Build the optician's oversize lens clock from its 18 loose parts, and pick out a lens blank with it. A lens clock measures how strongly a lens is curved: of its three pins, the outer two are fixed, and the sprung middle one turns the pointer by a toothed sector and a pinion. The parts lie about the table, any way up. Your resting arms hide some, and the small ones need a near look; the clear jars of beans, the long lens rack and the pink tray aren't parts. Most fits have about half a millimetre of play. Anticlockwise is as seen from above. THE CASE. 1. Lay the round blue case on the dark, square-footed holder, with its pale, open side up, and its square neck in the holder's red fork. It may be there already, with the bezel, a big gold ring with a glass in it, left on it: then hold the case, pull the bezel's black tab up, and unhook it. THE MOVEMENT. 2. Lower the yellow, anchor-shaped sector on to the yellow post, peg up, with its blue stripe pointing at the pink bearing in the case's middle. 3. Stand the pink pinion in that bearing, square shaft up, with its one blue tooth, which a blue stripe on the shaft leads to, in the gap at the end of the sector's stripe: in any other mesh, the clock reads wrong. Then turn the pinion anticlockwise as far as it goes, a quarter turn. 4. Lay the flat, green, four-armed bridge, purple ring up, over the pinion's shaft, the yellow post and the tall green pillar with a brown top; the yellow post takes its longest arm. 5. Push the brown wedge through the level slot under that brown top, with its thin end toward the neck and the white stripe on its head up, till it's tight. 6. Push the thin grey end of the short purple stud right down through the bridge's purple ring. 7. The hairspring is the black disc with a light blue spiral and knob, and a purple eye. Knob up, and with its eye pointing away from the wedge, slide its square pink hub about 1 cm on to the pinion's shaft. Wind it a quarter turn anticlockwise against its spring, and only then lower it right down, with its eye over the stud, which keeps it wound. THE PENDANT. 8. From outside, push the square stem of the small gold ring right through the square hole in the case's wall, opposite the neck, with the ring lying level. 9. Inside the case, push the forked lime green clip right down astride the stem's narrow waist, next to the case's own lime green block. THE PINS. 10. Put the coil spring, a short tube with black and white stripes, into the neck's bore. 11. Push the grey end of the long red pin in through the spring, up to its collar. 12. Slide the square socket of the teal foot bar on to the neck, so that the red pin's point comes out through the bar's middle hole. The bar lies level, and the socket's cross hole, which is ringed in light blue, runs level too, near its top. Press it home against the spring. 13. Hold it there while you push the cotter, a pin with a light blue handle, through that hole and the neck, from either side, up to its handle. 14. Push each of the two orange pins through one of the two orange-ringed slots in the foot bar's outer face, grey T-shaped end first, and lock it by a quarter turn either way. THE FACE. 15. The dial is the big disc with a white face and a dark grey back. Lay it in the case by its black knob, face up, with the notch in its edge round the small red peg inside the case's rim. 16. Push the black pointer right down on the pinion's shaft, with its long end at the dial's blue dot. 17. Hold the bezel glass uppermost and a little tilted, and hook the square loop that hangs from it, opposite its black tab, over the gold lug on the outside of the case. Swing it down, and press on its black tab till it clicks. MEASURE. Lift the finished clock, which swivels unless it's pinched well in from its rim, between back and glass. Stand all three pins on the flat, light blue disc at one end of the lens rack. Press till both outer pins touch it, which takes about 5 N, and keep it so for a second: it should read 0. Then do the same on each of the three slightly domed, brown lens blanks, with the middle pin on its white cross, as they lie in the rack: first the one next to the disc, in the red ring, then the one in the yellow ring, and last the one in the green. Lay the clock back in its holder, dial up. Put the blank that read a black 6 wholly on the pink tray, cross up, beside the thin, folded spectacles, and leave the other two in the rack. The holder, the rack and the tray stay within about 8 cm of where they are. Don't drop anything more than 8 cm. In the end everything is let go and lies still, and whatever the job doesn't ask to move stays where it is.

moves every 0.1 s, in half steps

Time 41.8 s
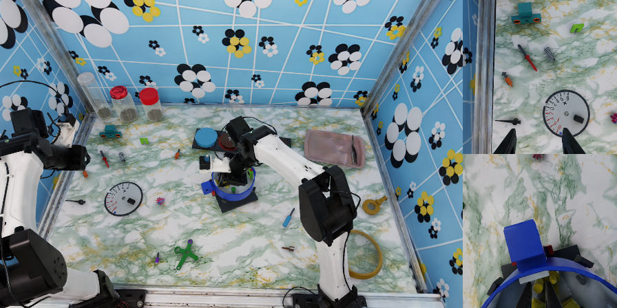C557 R489701355451587492490504599013 L389673359501586550600500499043

R522460504
R519434507506502502500
R513414509512502503500
R460420501523508506508
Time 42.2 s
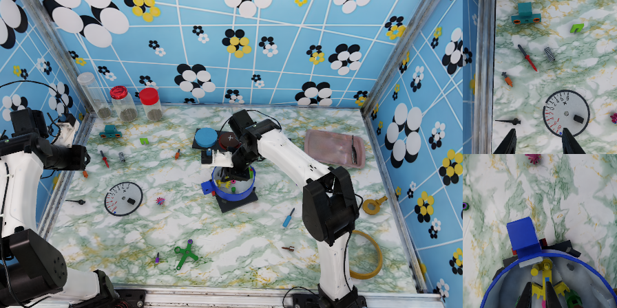C557 R490694356450586494491502600014 L389673359501586550600500499043

R413428497533514508508
R368458482533522510509
R344484476531528514505
R349516471523536516507
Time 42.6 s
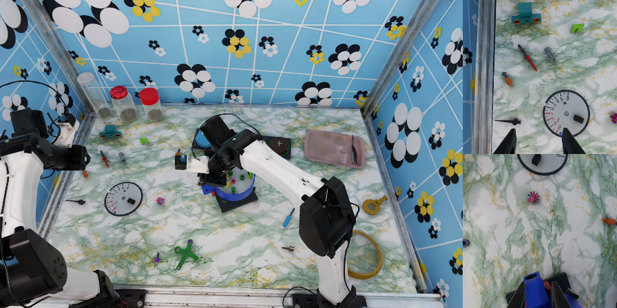C557 R471689349447585506494489599025 L389673359501586550600500499043

R360530477517542519505
R385546485513542517500
R403562489507538514500
R430580503503530508500
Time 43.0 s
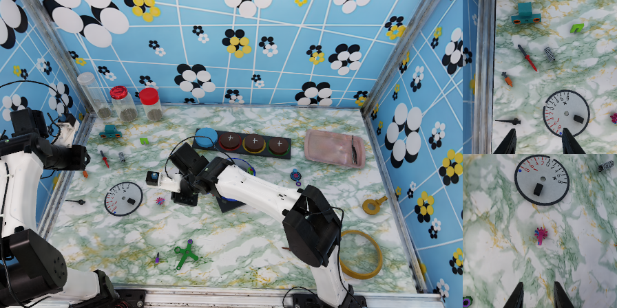C557 R453696342444581516507485599028 L389673359501586550600500499043

R447582514502524504500
R460566523504518504500
R466548523504512504500
R473526518506508506500
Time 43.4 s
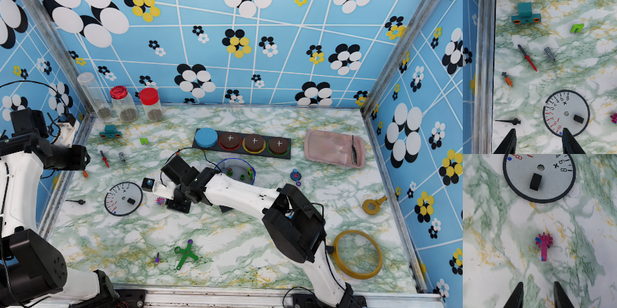C557 R449707343447583518514487598028 L389673359501586550600500499043

R477508516507506508500
R479494514509506507500
R481492511507504508500
R483494509506504506500
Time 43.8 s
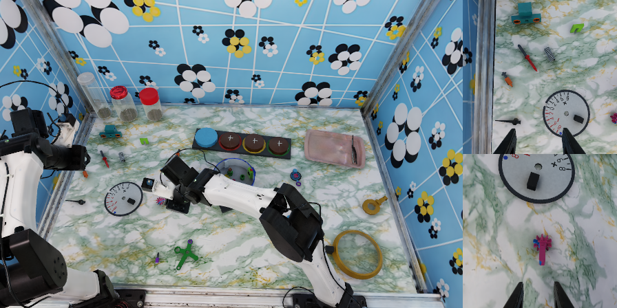C557 R448708344447582519515486598028 L389673359501586550600500499043

R483494507506504506500
R485496507506504506500
R488500505
R496502504
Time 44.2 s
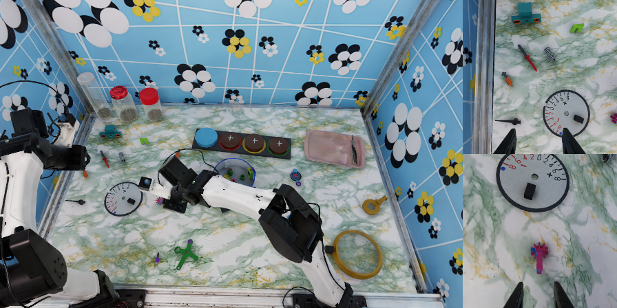C557 R446707344445580523517484597028 L389673359501586550600500499043

R500506502
R504506500
R504506498
R504506498
R504506498
R504504498
R504504498
R504506498
R504506498
R496518500
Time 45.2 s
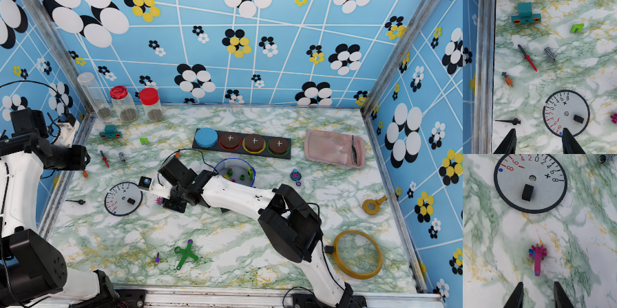C557 R446707345445580523517484597028 L389673359501586550600500499043

R490526503498498498500
R486528505
R482520505
R477500510
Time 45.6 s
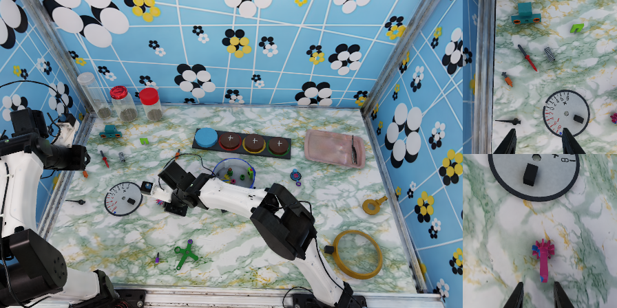C557 R446714344448583521517486598028 L389673359501586550600500499043

R471488512503498508500
R471484512503498508500
R473490508503498508500
R476494506502498506500
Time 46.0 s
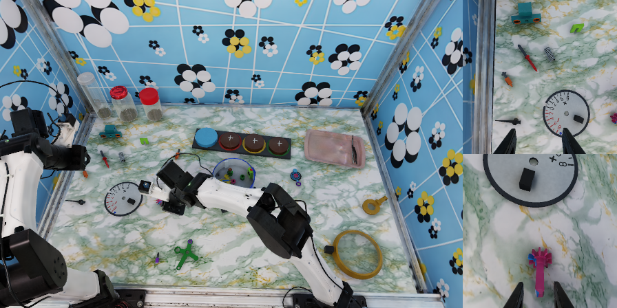C557 R444716346447582521517485597028 L389673359501586550600500499043

R474496506502498506500
R476492506502498506500
R478484504502498506500
R482480503502500506500
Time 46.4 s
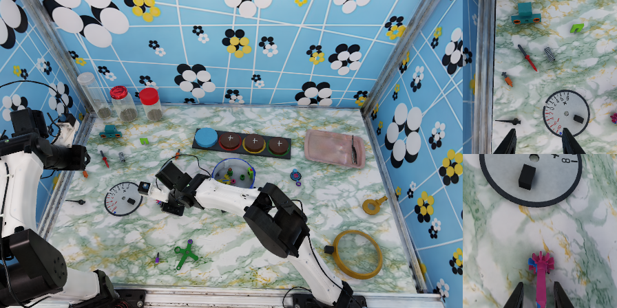C557 R443718346448582521516485598028 L389673359501586550600500499043

R482478503502500506500
R484480503502500506500
R486482503502498506500
R488486503
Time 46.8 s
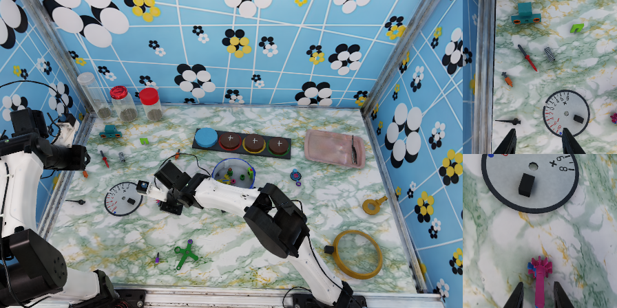C557 R442716346446582522517485597028 L389673359501586550600500499043

R492490503
R496494500
R498496498
hold
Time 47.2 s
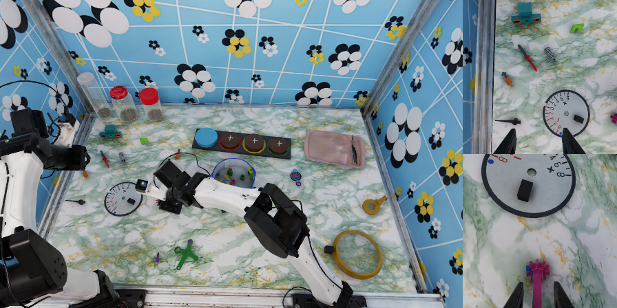C557 R441715347445581522517484597028 L389673359501586550600500499043

R500500498500500500472
R500500498500500500472
R500500498500500500488
R500500498500500500495
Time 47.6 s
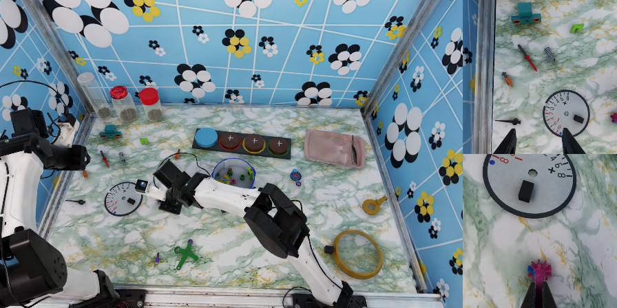C557 R441715347445581522517485597006 L389673359501586550600500499043

R500500500500500500495
R502500500500500500495
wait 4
R502480500
R502458500
R506430506498504500495
R509402513500506504495
R532374532494522504495 L524498504506510498500
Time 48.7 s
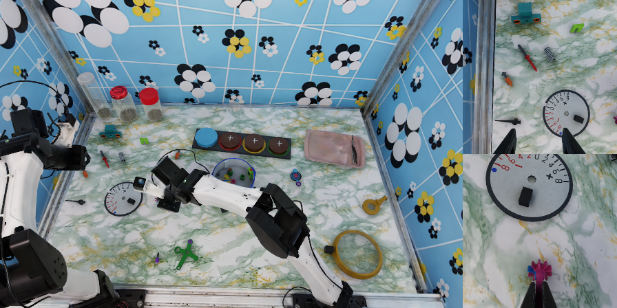C557 R441710347446581522517486597007 L389673359501586550600500499043

R560356550490536505495 L551498508514520493500
R595354561482552501495 L599494509525538486500
R628364571476564496495 L637484512539554481500
R655392558469572488495 L665472504548566476500
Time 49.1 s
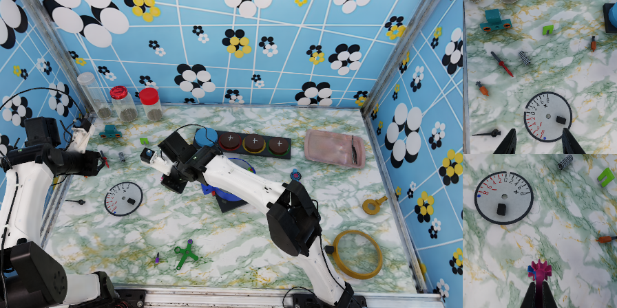C557 R451691356449581527538494592007 L403676358516582556598493482043

R668414543462574481494 L672464499556572474500
R680434520458578475494 L673462481558576472500
R685442506456578473494 L672460467558580472500
R686456490456578471494 L662458448558580470500
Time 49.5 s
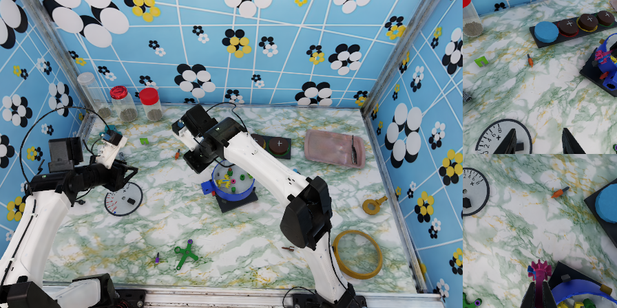C557 R473682363465590526568505573007 L429674352548563560583488446043

R685464478456576469494 L655456434558582470500
R656488470459564467494 L631460428552574472500
R628508466461552467494 L611462427548566474500
R590530469468536468494 L580466444539550481500
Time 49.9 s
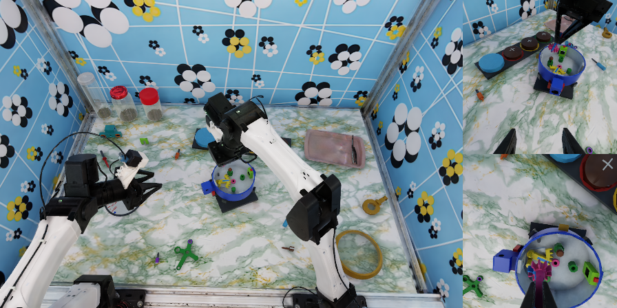C557 R492680362482597516587508548007 L448672341575544550558493419043

R566550475470524470494 L557472456531540484500
R545566483472514472494 L534476475523526490500
R537570487474510474494 L521482486515516493500
R531556492480508477494 L513486491512510497500
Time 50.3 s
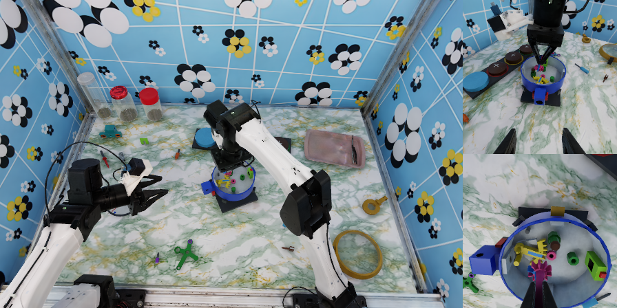C557 R495689360492600505591505542007 L453670337582536545549497413043

R530544494485506481494 L510488493508508497500
R530522496491504485494 L508492493506506498500
R528508498493504488494 L508494495506506498500
R528502498495504488494 L506496496504504500500
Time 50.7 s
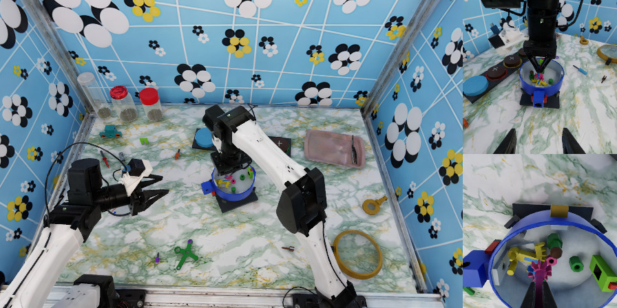C557 R496693359495600501591504541007 L453669336583534544547499412043

R528502498495504488494 L506498498
R528504498495504488494 L502498498
R530506496495504488494
R526504498495504490494
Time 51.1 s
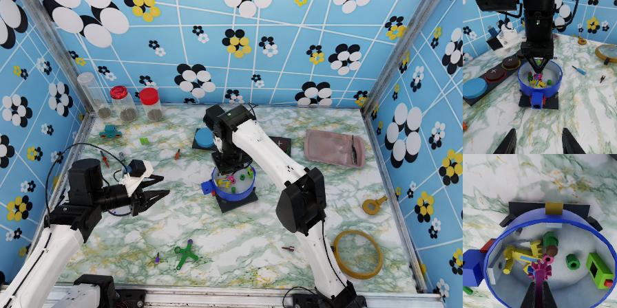C557 R497693359497600500591502541007 L454669336584534543546500411043

R518502499497502492494
R510500497
hold
hold
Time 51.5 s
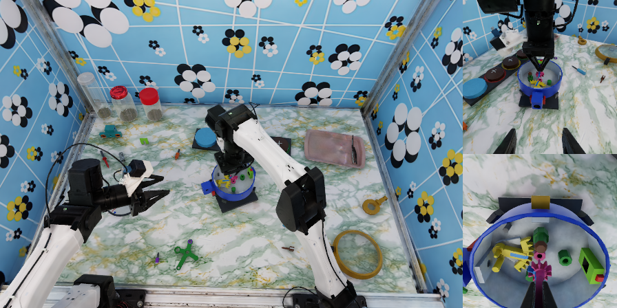C557 R500694359501600499592500540007 L454669336584534543546500411043

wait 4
R498504500
R498510500
R498516500
R498516500
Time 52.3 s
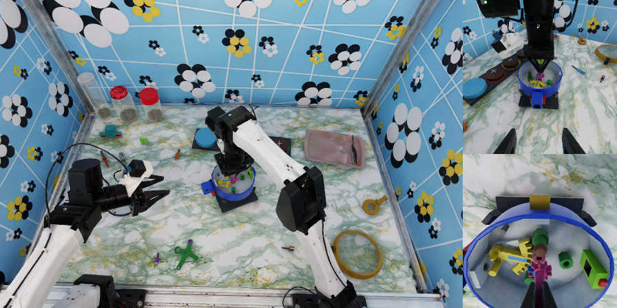C557 R500696359501600498592500540007 L454669336584534543546500411043

R498506502
R496498504
R498494502
R498494500
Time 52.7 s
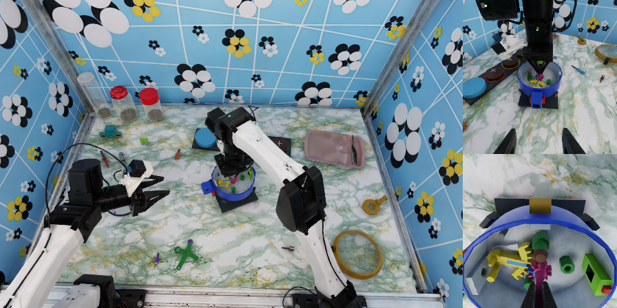C557 R499697359501600498592500540007 L454669336584534543546499411043

R500494500
R500494500
R500492500
R498490500
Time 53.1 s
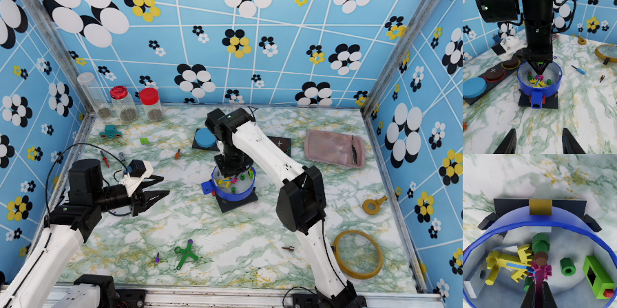C557 R499698359501600498592500540007 L454669336584534543546499411043

R498490498
R500490500
R500490500
R500494500
